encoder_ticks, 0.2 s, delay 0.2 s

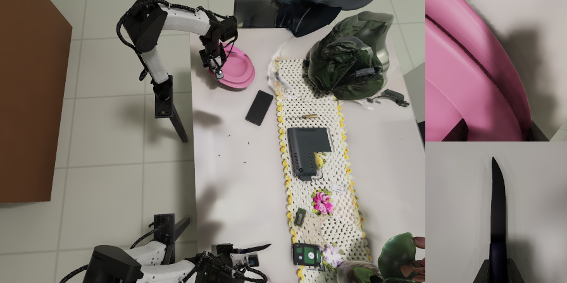R joints -18 73 24 -6 -13 -20, 282 -359 36, 60 5 -80, 11 -99 2, 17. L joints 27 89 53 -52 1 103, 235 424 53, 5 0 -100, -97 -24 -5, 53. Camera 197 -149 897, 2 25 -97, 100 -6 0
1848,2877,2318,1978,1897,1822,17,2350,3063,2656,1460,2064,3218,53

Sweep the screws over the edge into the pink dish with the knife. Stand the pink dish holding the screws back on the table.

1962,2814,2261,2131,1924,1720,0,2047,2844,2514,1432,2047,3085,13
